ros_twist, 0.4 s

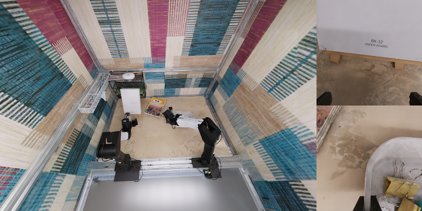R 378 -75 82, 62 -8 -78, -2 -100 9, 6. L 388 319 80, 89 4 -46, 7 -100 4, 89. Camera -111 51 901, 63 -1 -78, -4 -100 -2

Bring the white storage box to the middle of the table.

right_twist: {linear: {x: -0.030, y: 0.180, z: -0.004}, angular: {x: -0.04, y: 0.02, z: 0.10}}
right_gripper: {position: 0.000}
left_twist: {linear: {x: 0.000, y: 0.000, z: 0.000}, angular: {x: 0.00, y: 0.00, z: 0.00}}
left_gripper: {position: 0.089}
